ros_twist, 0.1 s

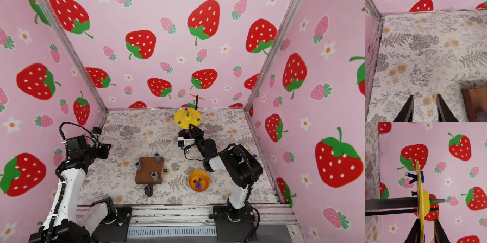R 408 -105 209, 89 43 13, -13 -4 99, 20. L 289 346 204, 74 -7 -66, -10 -100 0, 31. Camera -126 -56 898, 64 0 -77, -1 -100 -1

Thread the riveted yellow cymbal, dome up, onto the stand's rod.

right_twist: {linear: {x: 0.000, y: 0.000, z: 0.000}, angular: {x: 0.00, y: 0.00, z: 0.00}}
right_gripper: {position: 0.020}
left_twist: {linear: {x: 0.000, y: 0.000, z: 0.000}, angular: {x: 0.00, y: 0.00, z: 0.00}}
left_gripper: {position: 0.032}
